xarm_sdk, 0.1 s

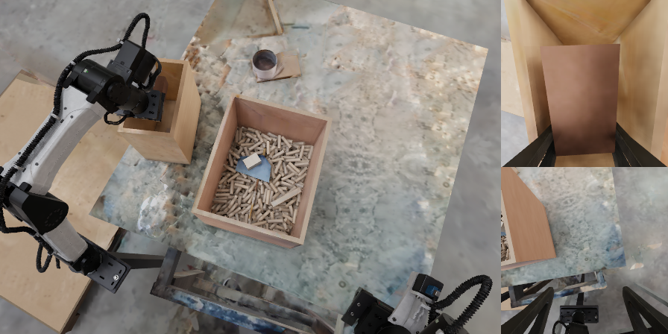R 271 -341 316, 48 0 -88, -1 -100 0, 94. L 416 319 213, 27 14 -95, 37 -93 -3, 60. Camera 219 -90 942, 25 14 -96, 50 -87 0
right.set_servo_cartesian([271.2, -341.2, 316.1, -179.9, -28.4, -0.5])
right.set_gripper_position(850)
left.set_servo_cartesian([415.8, 319.4, 213.2, -178.2, -17.3, 21.3])
left.set_gripper_position(544)

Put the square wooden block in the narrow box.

right.set_servo_cartesian([271.2, -341.1, 316.2, -179.9, -28.4, -0.5])
left.set_servo_cartesian([431.8, 310.4, 162.3, -181.5, -14.5, 22.1])
left.set_gripper_position(176)
